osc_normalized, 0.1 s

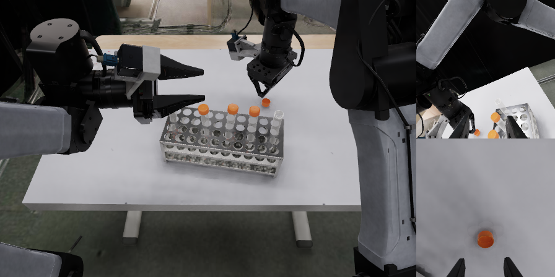R 452 -124 55, 5 -2 -100, 74 -67 5, 39. L 269 33 239, 7 -100 -1, -87 -6 -48, 38. Camera -56 14 549, 59 0 -81, 0 -100 0

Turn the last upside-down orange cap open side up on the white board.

[0.017, -0.006, -0.013, -0.001, 0.002, 0.020, 0.16, 0.000, 0.000, 0.006, -0.003, -0.003, -0.012, 0.23]
